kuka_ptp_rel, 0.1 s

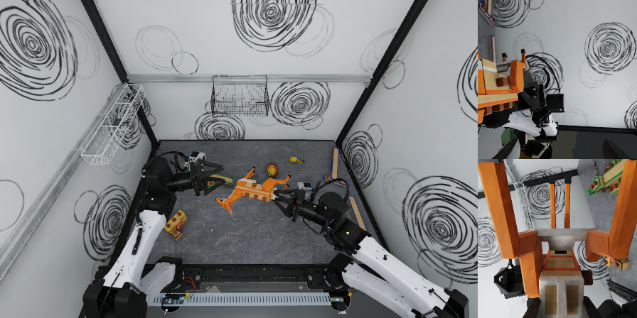R joints 36 43 31 3 -21 99, 214 -75 265, 54 83 -15, -25 -2 -97, 30. L joints -6 59 50 8 73 -93, 238 120 363, 20 -98 0, 5 1 100, 64. Camera -126 65 886, 64 -1 -77, 0 -100 1

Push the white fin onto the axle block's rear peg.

R: PTP_REL {A1 1.31, A2 3.20, A3 1.42, A4 1.05, A5 4.87, A6 0.25}
R: GRIP(18.2)
L: PTP_REL {A1 -1.32, A2 -0.74, A3 0.66, A4 -0.59, A5 -5.36, A6 -0.61}
L: GRIP(64.8)
